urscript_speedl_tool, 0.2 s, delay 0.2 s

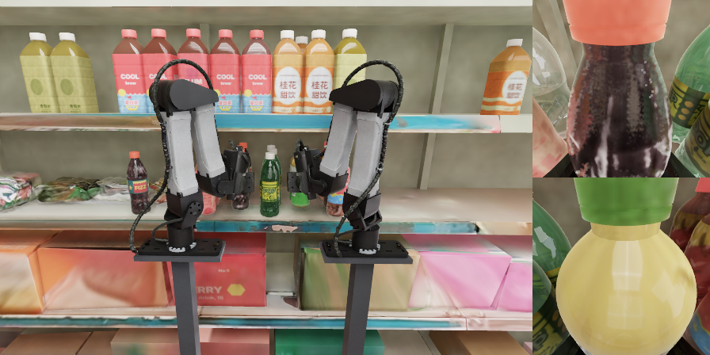R 121 285 955, -1 21 98, 100 -2 1, 63. L -89 285 956, 2 20 98, 100 1 -2, 61. Camera 391, 0 28 96, 100 0 0

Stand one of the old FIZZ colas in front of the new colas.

speedl(in_tool([-0.059, 0.011, 0.002, -0.01, -0.15, -0.13]), a=5) # right
rq_move(181) # right
speedl(in_tool([-0.093, -0.016, -0.007, 0.01, -0.31, 0.25]), a=5) # left
rq_move(19) # left
